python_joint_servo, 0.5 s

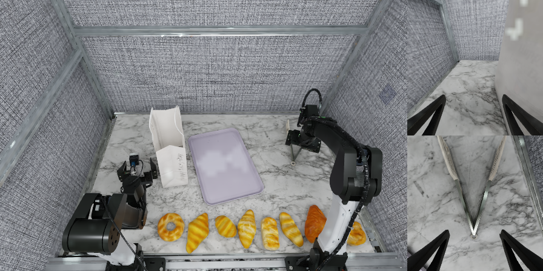R joints -4 117 92 -46 9 17, 464 -361 88, 31 -18 -93, -39 -92 5, 87. L joints -1 88 9 71 -13 3, 356 333 134, 97 20 -14, 19 -98 -8, 93. Camera -111 75 880, 63 0 -78, -1 -100 0
right.servo_j([-0.065, 2.040, 1.605, -0.796, 0.153, 0.298])
right.gripper.move(0.087)
left.servo_j([-0.025, 1.543, 0.165, 1.244, -0.222, 0.050])
left.gripper.move(0.093)

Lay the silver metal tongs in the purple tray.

right.servo_j([-0.119, 2.235, 1.893, -0.919, 0.078, 0.256])
right.gripper.move(0.088)
